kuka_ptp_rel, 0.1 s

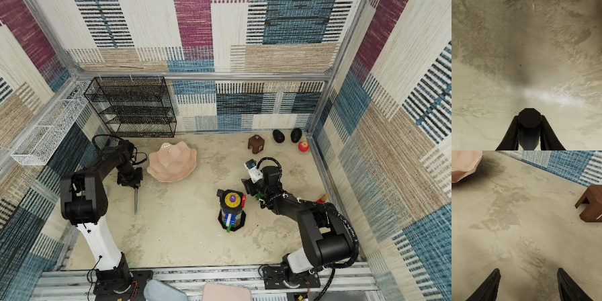R joints 13 85 33 20 -13 -13, 379 -181 88, 75 40 -53, 51 -85 7, 61. L joints 4 114 87 -60 -2 -7, 380 342 47, 2 3 -100, 21 -98 -3, 20. Camera -132 -73 893, 64 -1 -77, -3 -100 -1

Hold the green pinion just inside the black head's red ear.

R: PTP_REL {A1 -0.60, A2 -1.75, A3 -4.76, A4 2.67, A5 0.91, A6 1.69}
L: GRIP(7.0)
